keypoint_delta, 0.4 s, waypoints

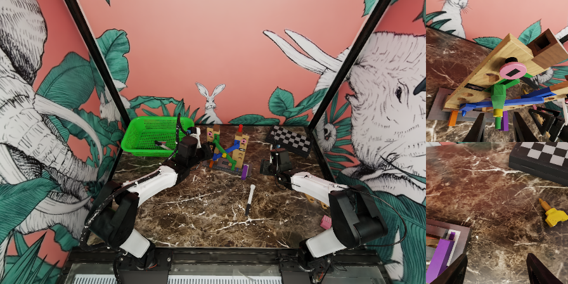R 280 783 511, -1 71 71, 100 7 -6, 67. L -4 667 530, 54 39 75, 75 -62 -22, 32. Camera 879, 1 77 64, 100 -1 0

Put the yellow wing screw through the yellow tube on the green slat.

R659530557453531426451518501 L500500500503497499497503501
